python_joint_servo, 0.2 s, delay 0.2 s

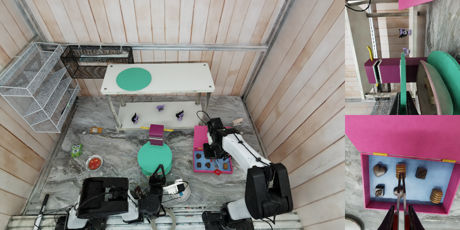R joints 9 83 55 -51 2 8, 270 -265 87, 16 0 -99, 2 -100 0, 20. L joints -83 121 34 86 -73 90, 202 -23 113, 99 -17 -1, 0 2 -100, 6. Camera -118 -57 882, 63 -2 -78, -2 -100 1
right.servo_j([0.161, 1.454, 0.952, -0.893, 0.036, 0.137])
right.gripper.move(0.020)
left.servo_j([-1.442, 2.105, 0.588, 1.500, -1.281, 1.573])
left.gripper.move(0.006)

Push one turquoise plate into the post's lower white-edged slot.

right.gripper.move(0.013)
left.servo_j([-1.435, 2.105, 0.588, 1.501, -1.267, 1.572])
left.gripper.move(0.000)
